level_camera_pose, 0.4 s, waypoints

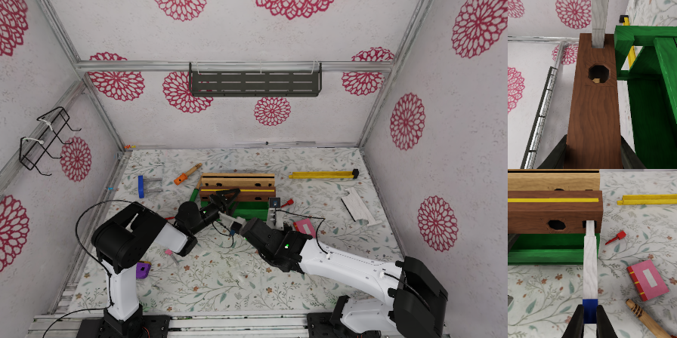R 52 728 372, 1 65 76, 100 1 -1, 13. L -64 737 492, 78 0 63, 1 100 0, 44. Camera 881, -1 77 64, 100 1 0
R513682343501565576600501499013 L484684373578500563501600500044

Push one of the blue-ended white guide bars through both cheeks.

R511680347499564577600503499000 L484684373578499563501600500040
